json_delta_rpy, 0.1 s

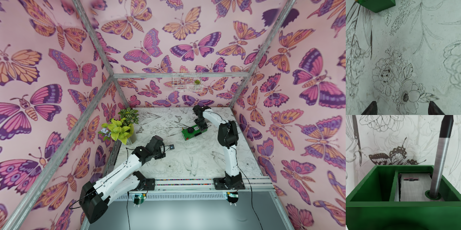R 426 -174 70, 6 -15 -99, -93 -37 0, 72. L 198 146 141, 45 -35 -82, -89 -24 -39, 56. Camera -114 77 889, 65 0 -76, -1 -100 0

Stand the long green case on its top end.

{"right": {"position": {"x": 5.0, "y": 8.3, "z": 6.0}, "rotation": {"roll": -1.5, "pitch": -0.9, "yaw": 3.7}, "grip": 0.34}, "left": {"grip": 0.61}}
